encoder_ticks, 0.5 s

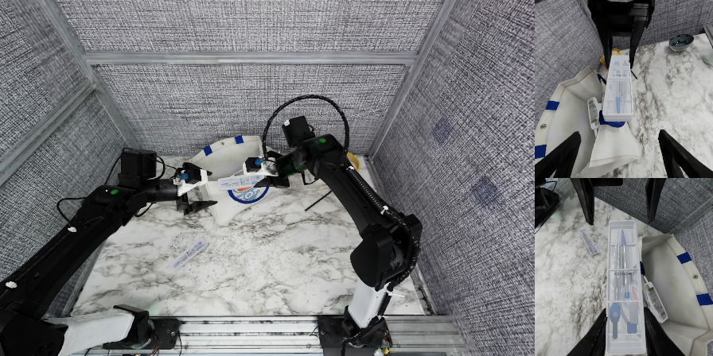R joints 24 106 108 -60 -42 -75, 360 -27 286, 10 77 -63, 91 18 37, 37. L joints -13 76 68 -30 45 52, 323 109 293, 38 -82 -43, -90 -23 -36, 85. Camera -58 -56 795, 64 0 -77, -1 -100 0
2317,3251,3273,1370,1570,1197,37,1902,2914,2819,1710,2559,2644,85

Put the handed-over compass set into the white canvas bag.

2344,3278,3325,1340,1571,1208,0,1843,2973,2840,1763,2519,2602,74
